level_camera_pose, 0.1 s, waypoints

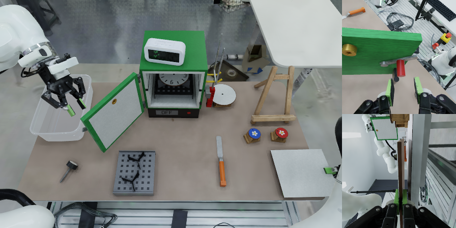R 610 849 291, -100 0 -1, 0 100 0, 7. L -316 591 415, 47 67 -57, -57 -27 -78, 40. Camera 867, -1 83 56, 100 1 0
R653712323400500499500600500007 L421648354547567443443473422040

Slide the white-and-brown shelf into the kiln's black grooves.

R652706322400499499499600499000 L421648354547567442443473422040
